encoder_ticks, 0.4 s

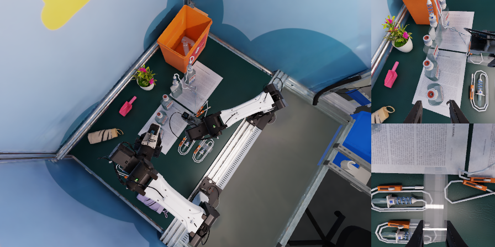R joints 60 113 96 -65 13 57, 238 28 114, 27 0 -96, 3 -100 1, 22. L joints -1 93 96 -66 42 65, 363 187 277, 32 -68 -66, -94 -30 -15, 36. Camera 211 167 941, 11 -14 -98, -80 -60 0
2731,3329,3141,1307,2195,2695,22,2041,3107,3139,1298,2527,2787,36

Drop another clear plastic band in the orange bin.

2675,3215,3116,1277,2238,2619,20,2015,3096,3115,1296,2486,2784,28
